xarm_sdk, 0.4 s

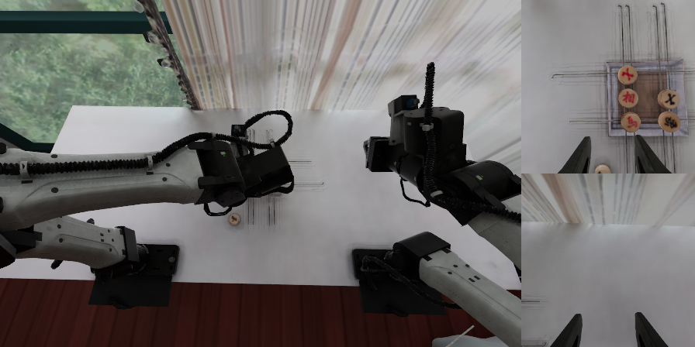R 251 -256 137, 71 3 -70, 4 -100 -1, 48. L 184 63 93, 49 4 -87, 2 -100 -4, 40. Camera -38 2 614, 41 2 -91, 2 -100 -1
right.set_servo_cartesian([251.4, -255.5, 136.7, -179.5, -45.5, 1.9])
right.set_gripper_position(436)
left.set_servo_cartesian([184.1, 62.6, 93.2, -177.6, -29.2, -0.3])
left.set_gripper_position(361)

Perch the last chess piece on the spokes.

right.set_gripper_position(438)
left.set_servo_cartesian([125.2, 74.8, 94.6, -179.9, -12.7, 1.5])
left.set_gripper_position(360)
